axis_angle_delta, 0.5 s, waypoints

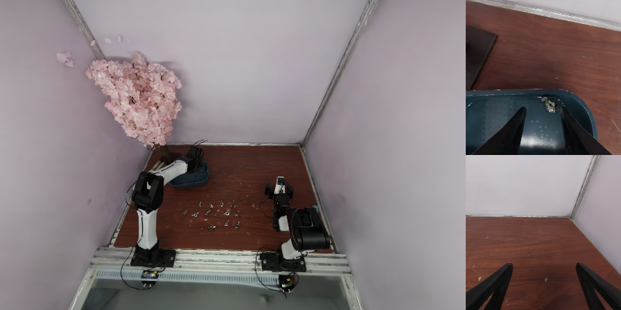R 363 -318 111, 97 -13 -22, -12 -99 7, 93. L 513 175 67, 56 8 -82, 19 -98 4, 53. Camera -101 -86 930, 63 3 -77, 3 -100 -1

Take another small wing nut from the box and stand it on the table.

right position: 0.0 0.0 0.0; rotation: -0.28 -0.96 0.07 0.1; gripper: 9.3
left position: 0.0 0.1 -2.2; rotation: 0.58 -0.65 -0.49 2.8; gripper: 5.5
